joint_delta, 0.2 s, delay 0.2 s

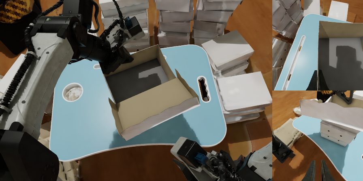R joints 123 52 54 -86 58 84, 55 -53 228, 68 51 -53, 59 -81 -1, 11. L joints -22 106 98 -61 33 55, 358 -9 194, 8 -62 -78, -99 -12 -1, 2. Camera 2 -6 697, 45 0 -89, -24 -96 -13

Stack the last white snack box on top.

R500500500500500500499 L499490484503517497499
